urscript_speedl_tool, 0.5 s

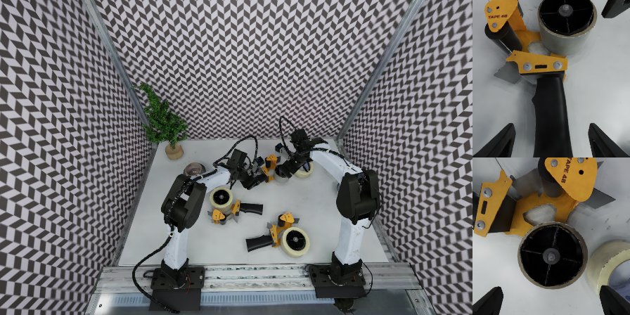R 246 772 556, -18 95 25, 71 -4 70, 92. L 81 802 524, 61 73 31, 45 0 -89, 71. Camera 881, -1 78 63, 100 1 0

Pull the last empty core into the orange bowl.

speedl(in_tool([-0.015, 0.000, 0.036, 0.00, 0.00, 0.00]), a=5) # right
rq_move(8) # right
speedl(in_tool([-0.039, -0.004, 0.056, 0.01, -0.01, -0.01]), a=5) # left
rq_move(78) # left
